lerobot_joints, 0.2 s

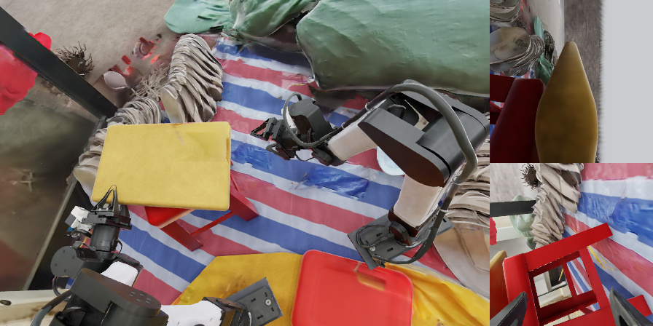R joints 16 101 33 38 -26 78, 378 -42 213, 63 65 -43, -33 -28 -90, 78. L joints 41 99 36 64 69 -92, 377 348 340, 88 -47 1, -1 0 100, 17. Camera -4 13 883, 46 3 -89, -41 -88 -24
{"right_j1.pos": 16.0, "right_j2.pos": 100.7, "right_j3.pos": 33.0, "right_j4.pos": 38.3, "right_j5.pos": -26.4, "right_j6.pos": 78.1, "right_grip.pos": 85, "left_j1.pos": 40.7, "left_j2.pos": 98.8, "left_j3.pos": 36.4, "left_j4.pos": 64.0, "left_j5.pos": 69.1, "left_j6.pos": -91.6, "left_grip.pos": 18}

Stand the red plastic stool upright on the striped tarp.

{"right_j1.pos": 16.0, "right_j2.pos": 99.7, "right_j3.pos": 32.2, "right_j4.pos": 38.1, "right_j5.pos": -25.9, "right_j6.pos": 77.9, "right_grip.pos": 86, "left_j1.pos": 40.7, "left_j2.pos": 98.8, "left_j3.pos": 36.4, "left_j4.pos": 64.0, "left_j5.pos": 69.1, "left_j6.pos": -91.6, "left_grip.pos": 0}
